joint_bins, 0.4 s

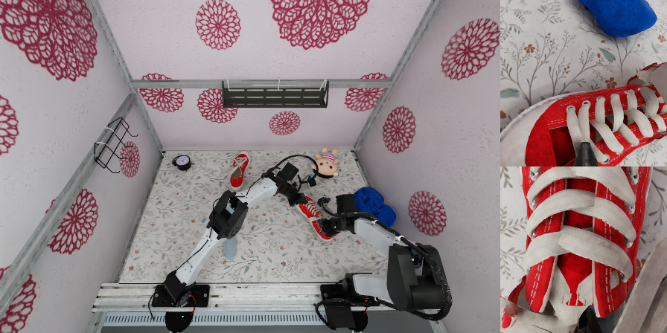R joints 1 77 33 -27 -12 -22, 259 -265 31, 34 21 -92, 44 -90 -4, 7. L joints -45 147 125 -33 37 23, 360 -198 63, -10 -75 -65, -97 -7 23, 0. Camera -122 57 890, 64 0 -77, 0 -100 0

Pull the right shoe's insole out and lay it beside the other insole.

128 128 128 128 128 128 0 128 130 127 131 128 128 0
